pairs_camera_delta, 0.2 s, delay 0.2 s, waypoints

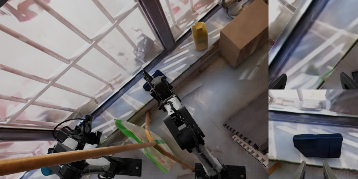R 113 -18 1391, -23 -29 93, 67 -74 -6, 31. L -221 220 1446, 29 -20 93, 94 21 -25, 94. Camera 1429, -28 -17 -95

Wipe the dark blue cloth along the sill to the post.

R: position x=-5 y=-1 z=+57 rotation rx=+0.8 ry=+1.8 rz=+5.0 grip=-1 | L: position x=-40 y=+110 z=-61 rotation rx=+5.4 ry=-0.3 rz=-26.2 grip=-1
